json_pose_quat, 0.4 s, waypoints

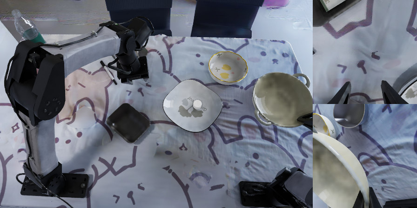R 190 -394 150, 39 33 -86, -64 -57 -52, 7. L 365 100 70, 9 -13 -99, 15 -98 15, 49. Camera -77 -1 737, 46 4 -89, 5 -100 -2
{"right": {"position": [0.190, -0.394, 0.150], "rotation": [0.242, -0.879, 0.395, -0.115], "gripper": 0.007}, "left": {"position": [0.365, 0.100, 0.070], "rotation": [0.071, 0.993, 0.079, 0.042], "gripper": 0.049}}

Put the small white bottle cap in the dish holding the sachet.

{"right": {"gripper": 0.000}, "left": {"position": [0.305, -0.025, 0.095], "rotation": [0.057, 0.977, -0.158, 0.132], "gripper": 0.050}}
